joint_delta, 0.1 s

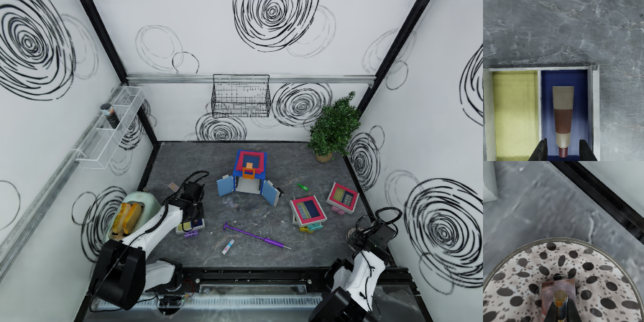R joints -47 37 17 -36 -2 -1, 139 -447 49, 40 -40 -83, -71 -70 -1, 9. L joints -18 72 40 -40 -10 -30, 254 262 63, 32 10 -94, 26 -97 -1, 25. Camera -126 52 888, 64 0 -77, 0 -100 1

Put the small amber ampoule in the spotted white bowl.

R510502501513510507494 L500500500500500500499
